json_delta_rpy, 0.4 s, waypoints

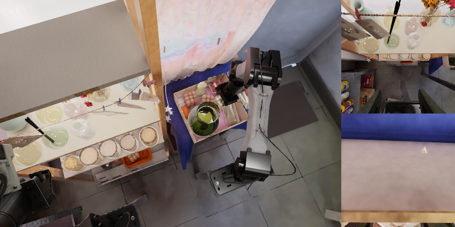R 336 -393 -305, -3 18 -98, -100 -8 2, 61. L 171 270 255, 52 -1 -85, 0 -100 1, 54. Camera 70 -3 751, 26 -11 -96, -36 -93 1

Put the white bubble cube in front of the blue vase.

{"right": {"position": {"x": 5.6, "y": -7.8, "z": 80.5}, "rotation": {"roll": -0.1, "pitch": -0.2, "yaw": 0.0}, "grip": 0.51}, "left": {"position": {"x": 0.0, "y": -0.2, "z": -0.3}, "rotation": {"roll": -0.1, "pitch": 0.0, "yaw": -0.1}, "grip": 0.59}}
